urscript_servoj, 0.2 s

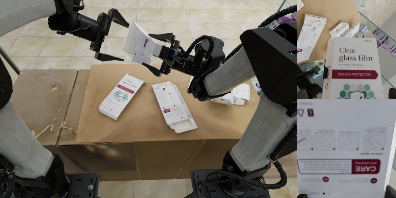R joints 14 102 34 77 -51 -38, 354 -14 200, 40 91 9, 62 -35 70, 82. L joints -7 100 84 -52 56 -64, 361 55 219, 11 -85 -52, 65 -33 68, 94. Camera -82 4 550, 58 -3 -82, -4 -100 2
servoj([0.2511, 1.7887, 0.5889, 1.3498, -0.8966, -0.6599]) # right
rq_move(33) # right
servoj([-0.1215, 1.7426, 1.4662, -0.9021, 0.9754, -1.1134]) # left
rq_move(0) # left

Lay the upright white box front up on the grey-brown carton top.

servoj([0.2511, 1.7878, 0.5890, 1.3498, -0.8966, -0.6599]) # right
rq_move(48) # right
servoj([-0.1288, 1.7175, 1.4592, -0.9014, 1.0100, -1.1204]) # left
